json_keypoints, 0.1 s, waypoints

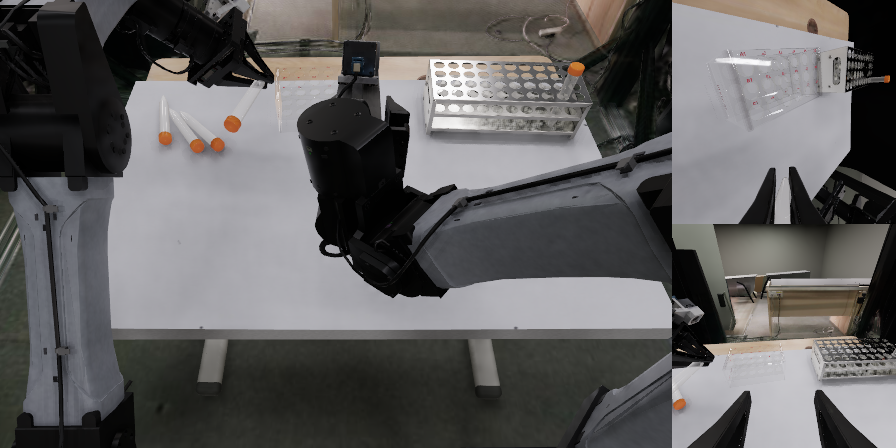R 370 -23 197, 99 -11 -12, -11 -99 1, 55. L 508 112 130, 14 -68 -72, -13 -73 67, 13. Camera -60 9 559, 59 0 -81, 0 -100 0
{"right": {"points": [251.7, -9.8, 211.2, 374.2, 14.5, 196.4, 366.1, -60.1, 197.1]}, "left": {"points": [490.9, 194.4, 216.4, 506.2, 100.5, 141.5, 510.4, 124.3, 119.5]}}

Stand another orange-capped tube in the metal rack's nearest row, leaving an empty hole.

{"right": {"points": [230.5, 54.5, 206.5, 354.4, 75.2, 214.7, 344.4, 1.3, 200.1]}, "left": {"points": [485.8, 163.2, 227.1, 500.4, 62.9, 162.1, 496.4, 74.5, 146.3]}}
